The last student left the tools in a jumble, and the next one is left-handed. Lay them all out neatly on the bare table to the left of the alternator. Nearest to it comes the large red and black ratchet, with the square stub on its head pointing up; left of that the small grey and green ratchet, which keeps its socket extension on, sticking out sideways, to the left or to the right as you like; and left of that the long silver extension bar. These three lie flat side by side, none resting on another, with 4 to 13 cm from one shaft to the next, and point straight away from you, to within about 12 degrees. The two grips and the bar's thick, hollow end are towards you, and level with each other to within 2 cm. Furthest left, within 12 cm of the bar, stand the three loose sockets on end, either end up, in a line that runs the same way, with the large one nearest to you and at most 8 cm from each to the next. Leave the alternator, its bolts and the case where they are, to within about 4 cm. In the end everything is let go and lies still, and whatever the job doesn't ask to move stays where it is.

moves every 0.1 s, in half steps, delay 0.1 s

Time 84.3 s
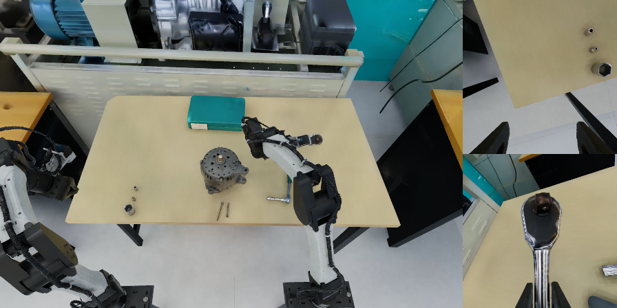C556 R562700395578544544522547414017 L378691345511594531595499469060

R461486532522494493490
R436462547538490490490
R419444558546488490490
R401430565550486492490
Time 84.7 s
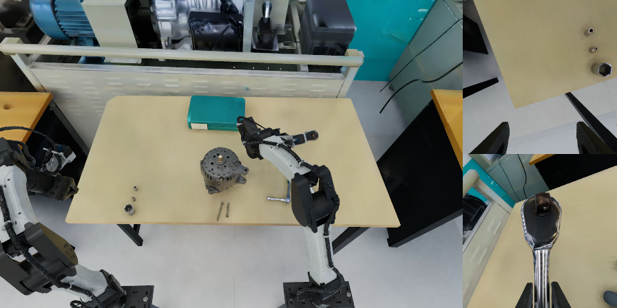C556 R555695399577535553527558423017 L378691345511594531595499469060

R389424569550484494490
R395440561538484492490
R402460553526484493490
R408474548518484493490
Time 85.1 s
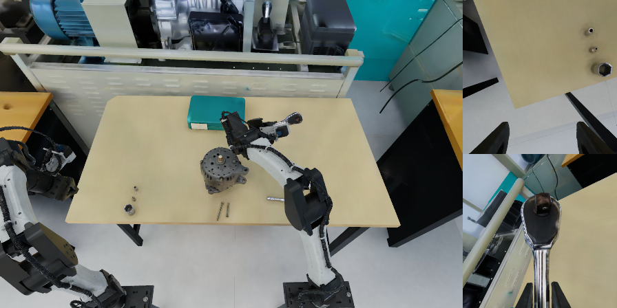C556 R541683405572521566534571439017 L378691345511594531595499469060

R430488543512486495490
R426488540510484496490
R418484536510480496490
R404480537510476496490
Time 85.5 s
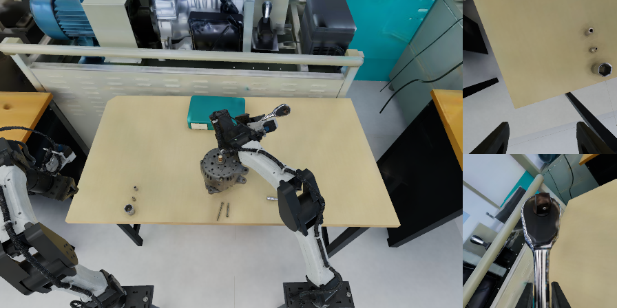C556 R530678408569513572543572446017 L378691345511594531595499469060

R414486534510478500490
R409486530510476498490
R405484528508474496490
R395482529508470496490
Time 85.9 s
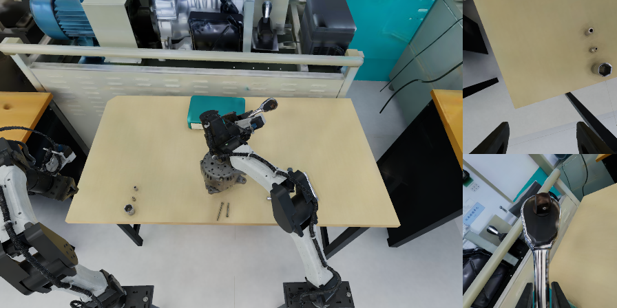C556 R519675409563508577551571451017 L378691345511594531595499469060

R407486528508472498490
R401490523508470498490
R397492519508468498490
R387492517510464496490
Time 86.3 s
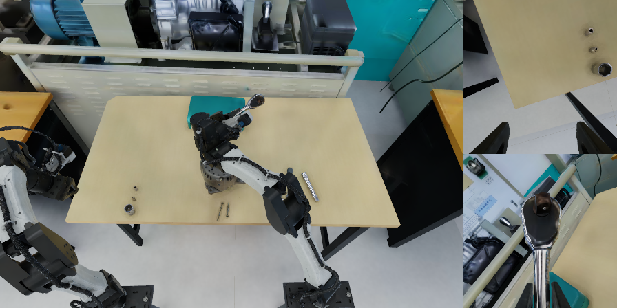C556 R508672408558504581557569455017 L378691345511594531595499469060

R401494517508466498490
R394500513508466500490
R390504509508464502490
R380508506508464504490
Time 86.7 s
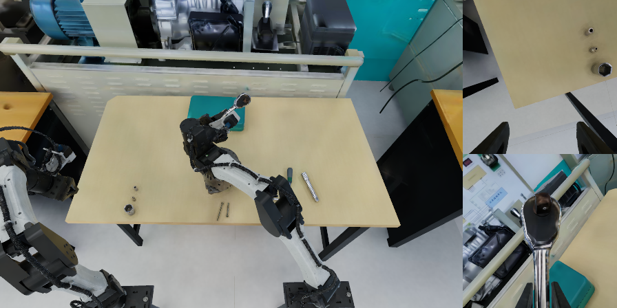C556 R497671406552502585563566460017 L378691345511594531595499469060

R396512507508466502490
R394524503506466506490
R396532501504466508490
R390536499504468510490
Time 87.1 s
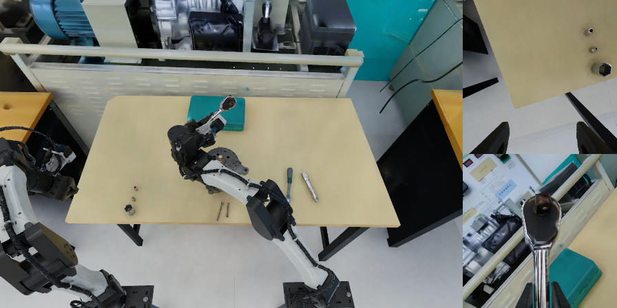C556 R486673403547501588566566464017 L378691345511594531595499469060

R402534501502470510490
R402548495498470508490
R403560489496470508490
R401570485494470510490
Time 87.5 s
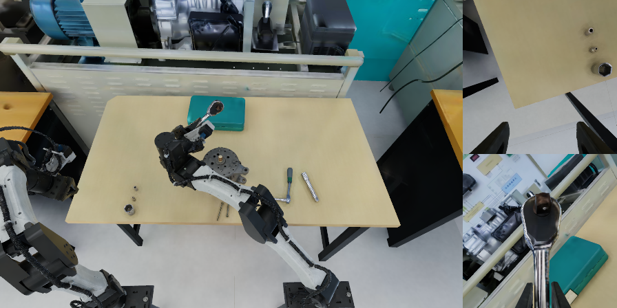C556 R476675398542502591566568468017 L378691345511594531595499469060

R414566492494472510490
R415574486492474510490
R419582480490474508490
R419588474488476511490
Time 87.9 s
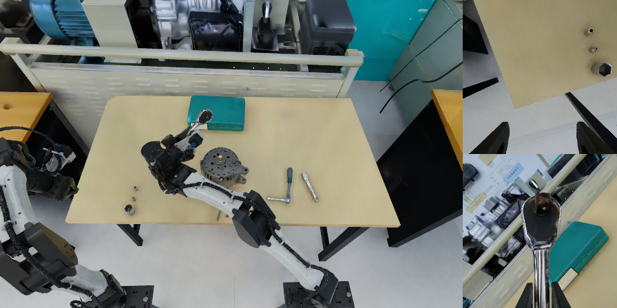C556 R467682393538505593566569469017 L378691345511594531595499469060

R429580479488478509490
R433588475482476505490
R441598471476476497490
R442608469472474495490
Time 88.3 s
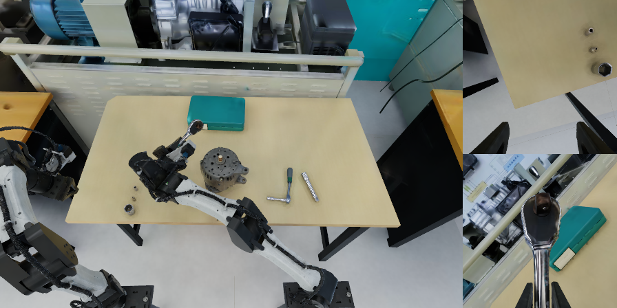C556 R460688387533509594567568470017 L378691345511594531595499469060

R447618470463470488490
R453628474457466480490
R461622482453464474490
R469616489451466472490
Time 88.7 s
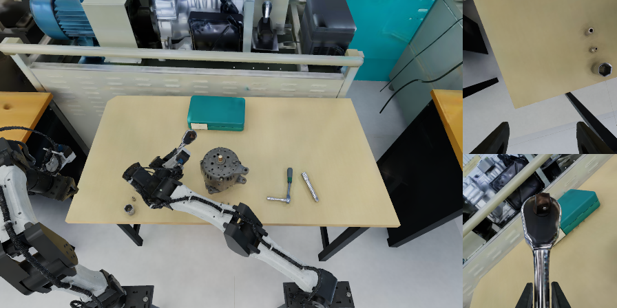C556 R456697383526518595575559468017 L378691345511594531595499469060

R478608493449464470490
R480596495450464468490
R482592495450462468490
R486580495452460468490
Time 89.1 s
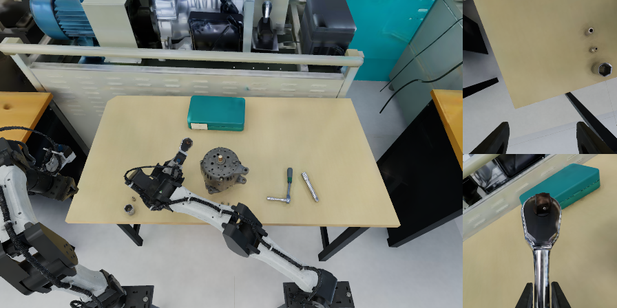C556 R454710380517535592588538470017 L378691345511594531595499469060

R492570498454460468490
R494552502455460472490
R492520504461460480490
R490506504465462486490
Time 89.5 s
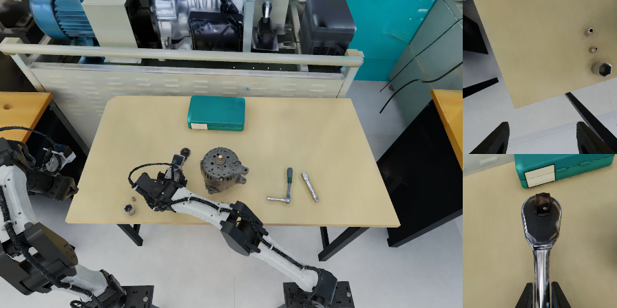C556 R455723379512552585597513479017 L378691345511594531595499469060

R490502500469462489490
R486498499472464493490
R484498497476466497490
R480496499478470501490
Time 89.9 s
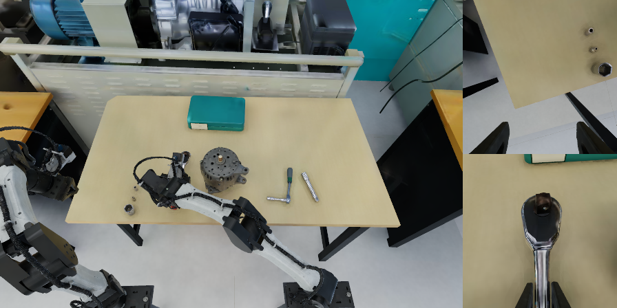C556 R457728378508562578600499491017 L378691345511594531595499469060

R480502499482474505490
R476506501486478509490
R476510503491482512490
R472506507493488516490
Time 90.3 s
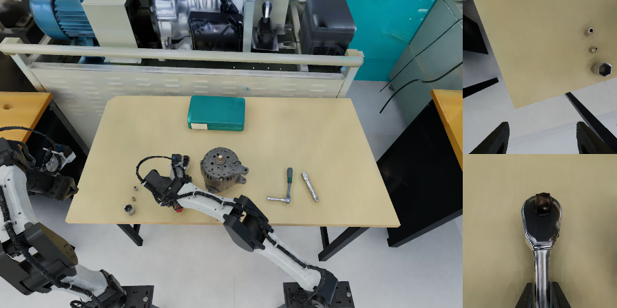C556 R458732377507566574600492498017 L378691345511594531595499469060

R471494511497490520490
R469490513499492522490
R473496513499492520490
R474498511497492518490
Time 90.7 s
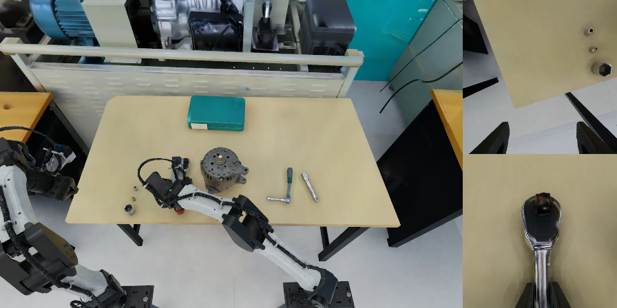C556 R457735377505567574600493500017 L378691345511594531595499469060

R476504509495492516490
R478510507495492516490
R478510507495492516490
R480510507493492514490
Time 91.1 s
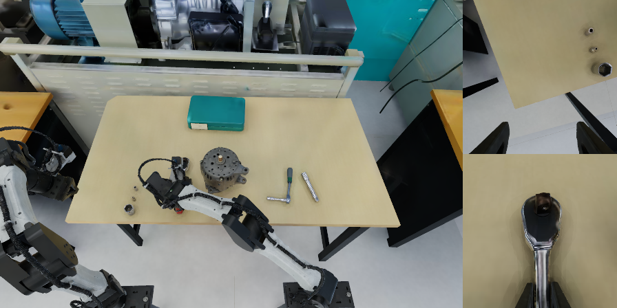C556 R457735377504566575600494500017 L378691345511594531595499469060

R480510505493492512490
R480510505493494512490
R480510505493494512490
R480510507493494512490
R480510505493494512490
R482508503494494510490
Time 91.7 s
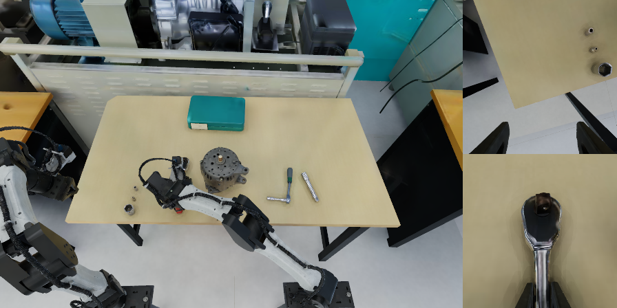C556 R456735378502566575600497501017 L378691345511594531595499469060

R486508501494494508490
R488510497494494504490
R492510494496496502490
R496510492
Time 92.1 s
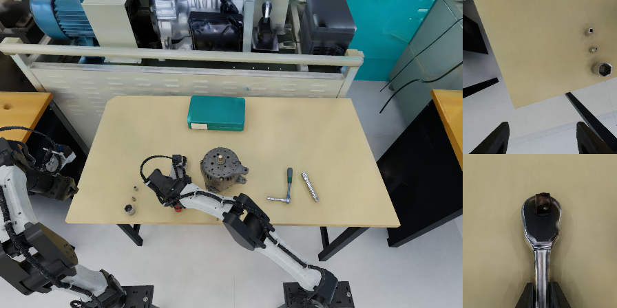C556 R455735379498567574600500502017 L378691345511594531595499469060

R498510492
R500510492
R500508492
R502510494
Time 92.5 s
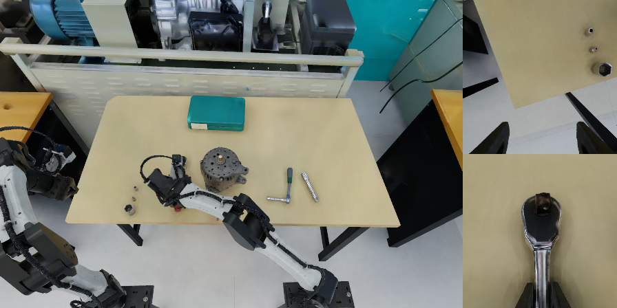C556 R454735379498567574600501502017 L378691345511594531595499469060

R502510494
R502508494
R502508494
R502508496
R504508496
R504508496
R504508496
R504508496
R504508496
R504508496
R504508496496500498516
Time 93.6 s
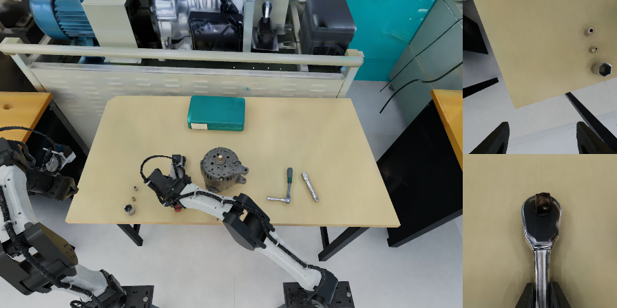C556 R454735379497567574600501502017 L378691345511594531595499469060

R504506498498500498516
R504506496498500498514
R508506498
R510506500
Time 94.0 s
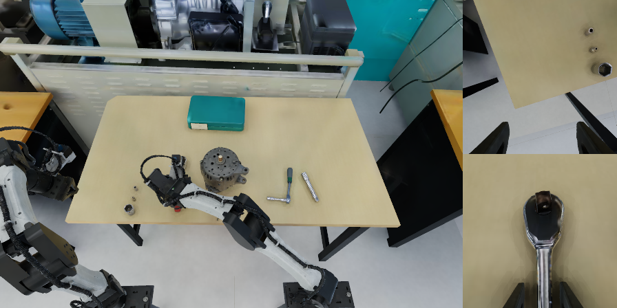C556 R454735379496568573600503503032 L378691345511594531595499469060

R510506500
R509482488
R507456474
R488432491510496502500
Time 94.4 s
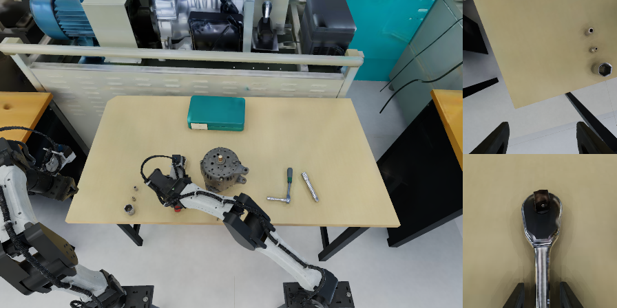C556 R455735378497569572600500503032 L378691345511594531595499469060

R460408508520490507500
R442404537531486513500
R431406563541484518500
R431412573543486520500
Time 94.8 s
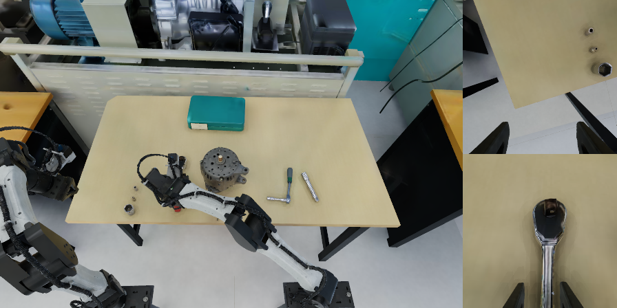C556 R450727378490565576599501511032 L378691345511594531595499469060

R436418585549486518500
R441420599555488517500
R463420614559492513500
R484414621561494511500
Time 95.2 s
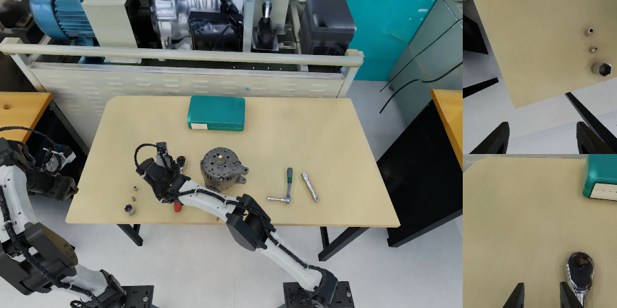C556 R440714388477547585597506523032 L378691345511594531595499469060

R514396617555498509500
R531374609551498512500
R556370589533498512509
R573366569519494513509
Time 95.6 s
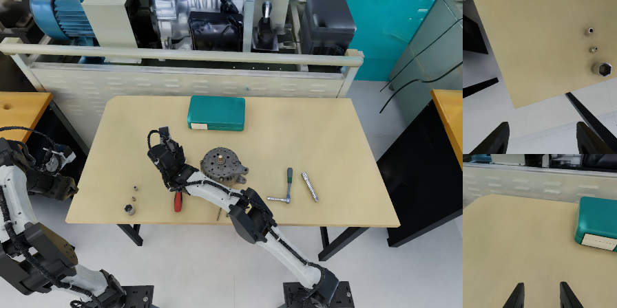C556 R446705405477531592597500524036 L378691345511594531595499469060

R582372540505494514505
R577368520499494518500
R572384507493494516500
R544428498493494512500
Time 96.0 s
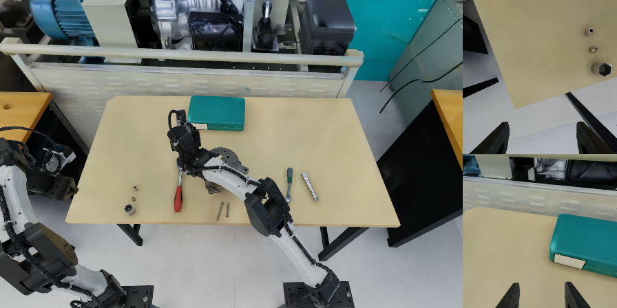C556 R462690410476532592597502524040 L378691345511594531595499469060

R548466490484496511500
R557490485478500509500
R575492480472502509500
R560472489483502513500
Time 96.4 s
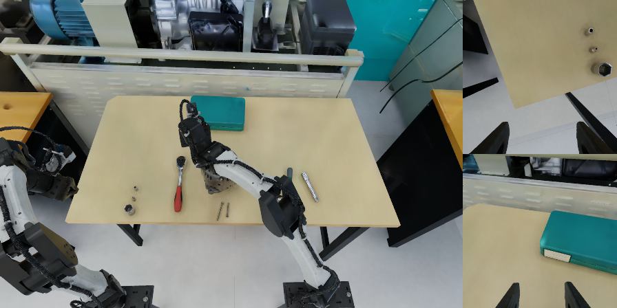C556 R469689407475541588597504526040 L378691345511594531595499469060

R561460485483504515500
R563466477481504515500
R573480469475506513500
R557482477480506511500
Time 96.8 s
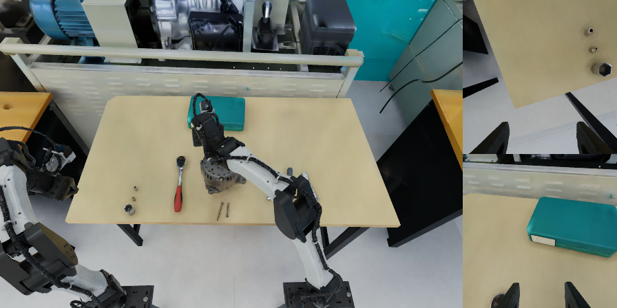C556 R482687403476553582597509523040 L378691345511594531595499469060

R559486479480506511500
R563494473478508511500
R574500464472508509500
R557490477480508511500
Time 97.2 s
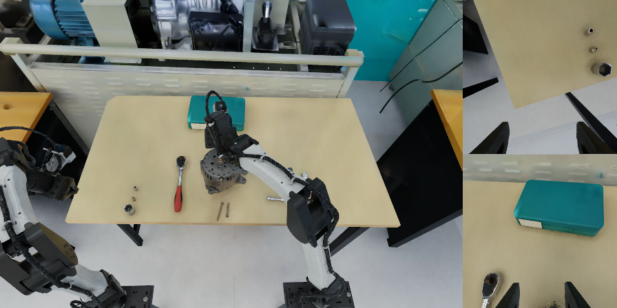C556 R493689398479563575598512518040 L378691345511594531595499469060

R557490479480508509500
R561500477478508507500
R575514472472510503500
R559506481478508505500
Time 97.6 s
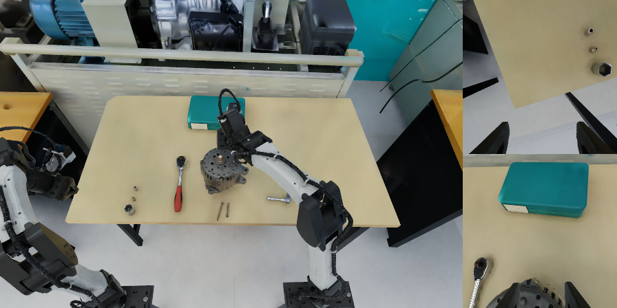C556 R503690394481572567598514513040 L378691345511594531595499469060

R559510485480508503500
R561518483478508501500
R573528483474508499500
R558518489480508499500
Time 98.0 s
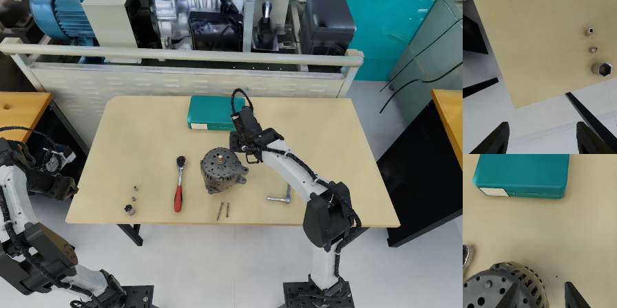C556 R514694392486580558599513507040 L378691345511594531595499469060

R557518485480506499500
R555524479478506497500
R567532475476506497500
R555522481482504497500
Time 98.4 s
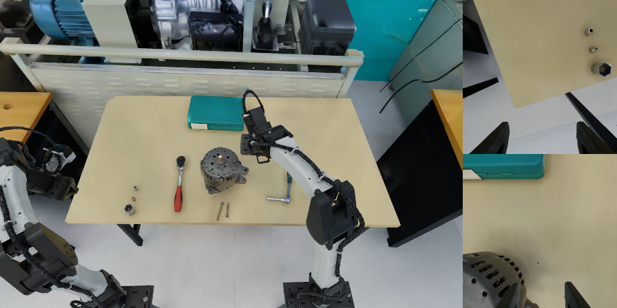C556 R524700389491587548599511500040 L378691345511594531595499469060

R555522475480504497500
R555522471480504497500
R564530465476504495500
R553522471480504497500
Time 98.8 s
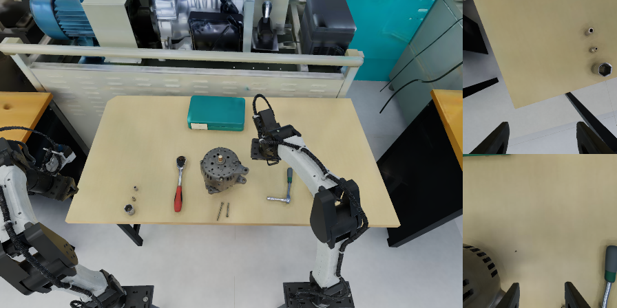C556 R534706385495593537600507495040 L378691345511594531595499469060

R551520468480504497500
R550522462478504499500
R562530451472504497500
R550520462478504499500
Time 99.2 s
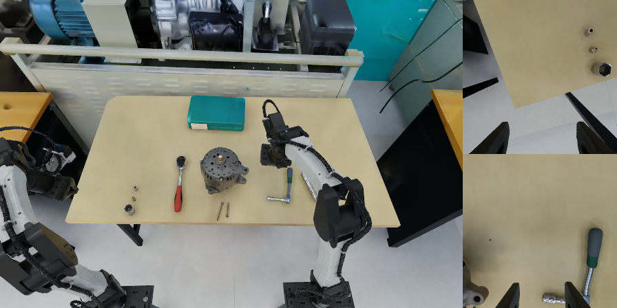C556 R543711380499596526600504491040 L378691345511594531595499469060

R548520458478504499500
R546520450476504501500
R549524442472506501500
R544518452476506501500
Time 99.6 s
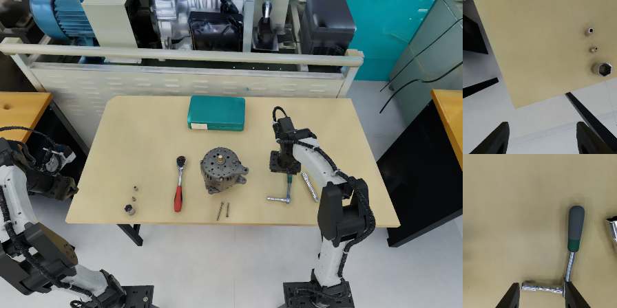C556 R551715373501599514599501487040 L378691345511594531595499469060

R532520460480504501500
R520520467484502501500
R517522469486502503500
R517520475488502503500
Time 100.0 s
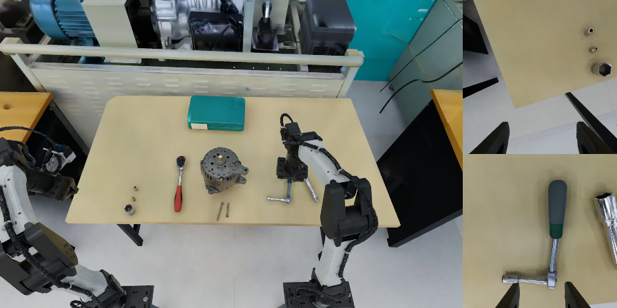C556 R555720368502600505599499484040 L378691345511594531595499469060

R515516479490502502500
R511512485494502502500
R509510488
R508510492496502502500
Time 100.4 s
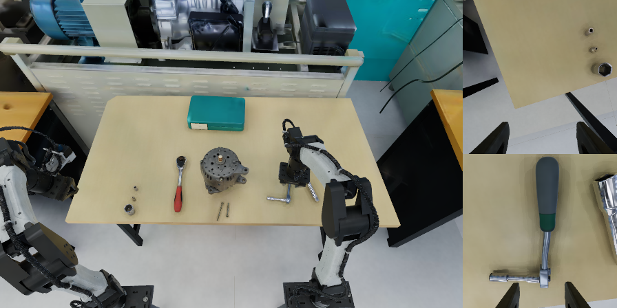C556 R557723364502600500599498483040 L378691345511594531595499469060

R508506498
R508504502498502504500
R506504502
R502500506
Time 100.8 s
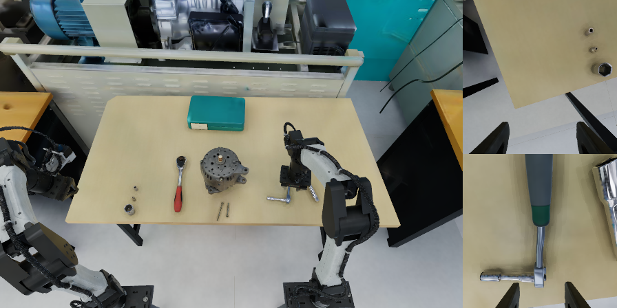C556 R559724362502600498598498482040 L378691345511594531595499469060

R500500506
R498500506
R500500506
R500500506
R500500506
R500500506
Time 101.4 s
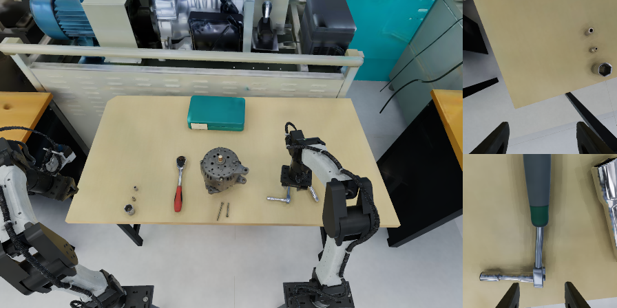C556 R559724362501600498598499482040 L378691345511594531595499469060

R498500504
R498500504
R500500506
R500500504
R500500504
R500500504
R500500504
R500500504
R500500504
hold
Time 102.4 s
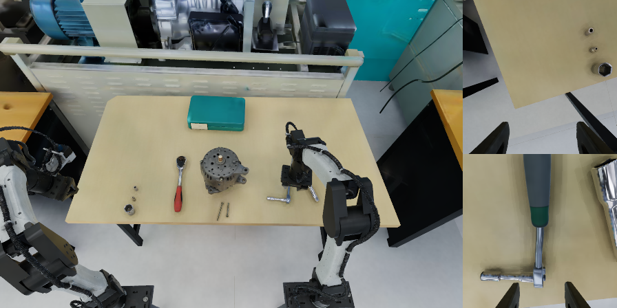C556 R559724363500600498598500482040 L378691345511594531595499469060

hold
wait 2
R498522500500500500495
R498538500502500500495
R498548498
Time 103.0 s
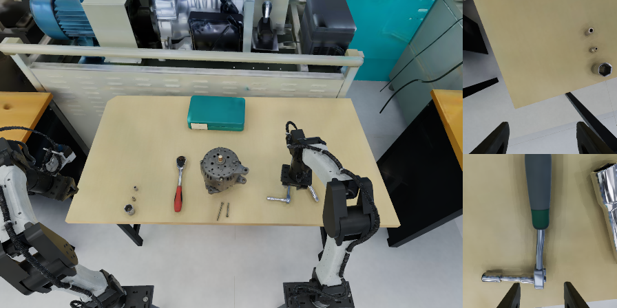C556 R558725364500600500598500482036 L378691345511594531595499469060

R500550490
R499548488
R499540488
R499538486
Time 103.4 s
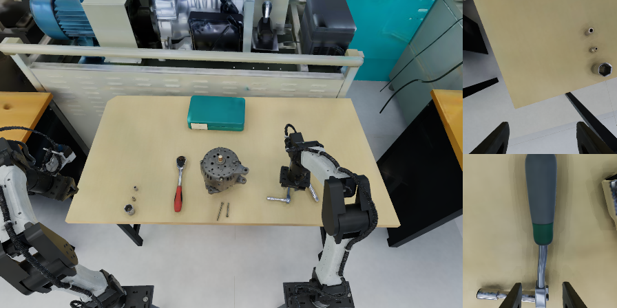C556 R558730365500600501598501482036 L378691345511594531595499469060

R499536484
R499536484
R499538482494500498500
R499534482494500498500
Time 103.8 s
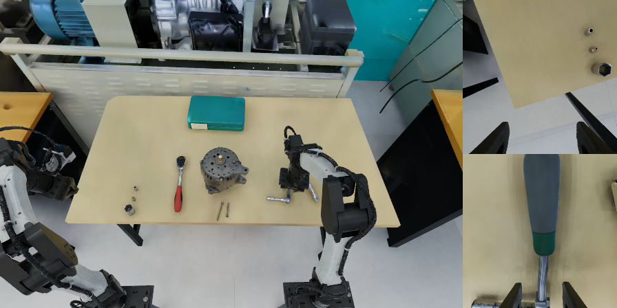C556 R558733365500600502598501482036 L378691345511594531595499469060

R501528480494500498500
R501522480
R501518480494500498500
R501518480494500498500
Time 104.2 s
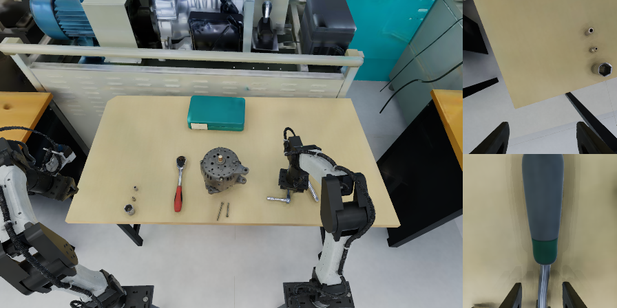C556 R558734365500600502598501482036 L378691345511594531595499469060

R501518478494500498500
R499514482494500498500
R500508490
R500502496
